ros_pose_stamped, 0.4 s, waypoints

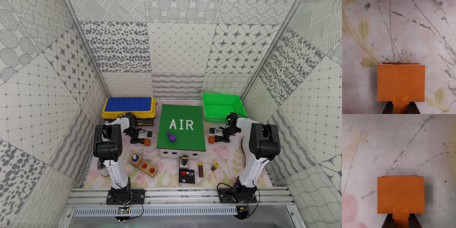R 342 -262 19, 3 43 -90, 100 -7 0, 16. L 327 252 22, -2 -41 -91, -100 7 -1, 16. Camera -132 80 886, 63 -2 -77, -1 -100 2
right_pose: {position: {x: 0.3423, y: -0.2625, z: 0.0194}, orientation: {x: -0.715, y: -0.663, z: -0.162, w: 0.153}}
right_gripper: {position: 0.0157}
left_pose: {position: {x: 0.3266, y: 0.2522, z: 0.0223}, orientation: {x: 0.665, y: -0.718, z: 0.146, w: 0.148}}
left_gripper: {position: 0.0157}

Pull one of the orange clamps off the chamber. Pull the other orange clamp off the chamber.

right_pose: {position: {x: 0.3451, y: -0.2645, z: 0.0174}, orientation: {x: -0.714, y: -0.664, z: -0.162, w: 0.149}}
right_gripper: {position: 0.0000}
left_pose: {position: {x: 0.3223, y: 0.2506, z: 0.0180}, orientation: {x: 0.665, y: -0.714, z: 0.155, w: 0.156}}
left_gripper: {position: 0.0000}
